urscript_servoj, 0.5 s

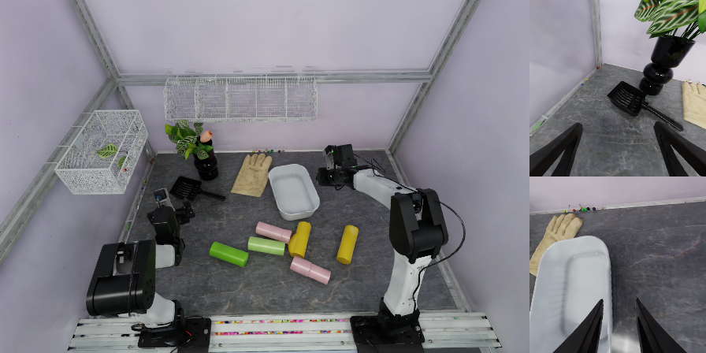R joints 12 113 82 -19 -6 10, 501 -178 109, 59 24 -77, 14 -97 -20, 36. L joints 6 87 20 49 -9 -9, 382 374 113, 92 26 -31, 30 -95 9, 92. Camera -124 51 872, 64 -1 -77, -1 -100 0
servoj([0.2131, 1.9763, 1.4238, -0.3344, -0.1035, 0.1804]) # right
rq_move(156) # right
servoj([0.1013, 1.5252, 0.3542, 0.8538, -0.1517, -0.1577]) # left
rq_move(0) # left

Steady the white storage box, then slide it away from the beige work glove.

servoj([0.2174, 2.0610, 1.5623, -0.4536, -0.1835, 0.1788]) # right
rq_move(157) # right
